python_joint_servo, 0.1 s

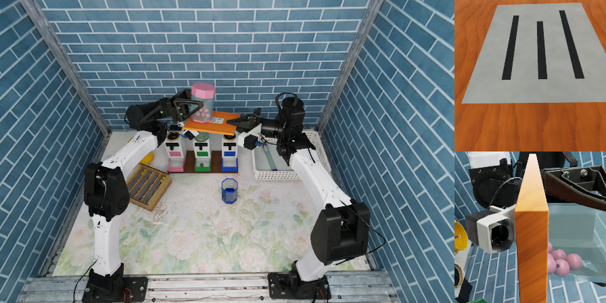R joints 9 91 83 6 -68 -74, 385 -78 394, 20 98 -1, 32 -5 95, 6. L joints -18 125 113 72 69 104, 419 5 453, -11 -95 30, 93 -21 -30, 65. Camera -120 -62 867, 64 -1 -77, -1 -100 0
right.servo_j([0.165, 1.595, 1.442, 0.112, -1.193, -1.293])
right.gripper.move(0.006)
left.servo_j([-0.311, 2.183, 1.966, 1.250, 1.210, 1.816])
left.gripper.move(0.065)

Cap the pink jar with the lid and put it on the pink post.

right.servo_j([0.152, 1.633, 1.527, 0.086, -1.194, -1.479])
right.gripper.move(0.000)
left.servo_j([-0.323, 2.296, 2.127, 1.363, 1.146, 1.843])
left.gripper.move(0.041)
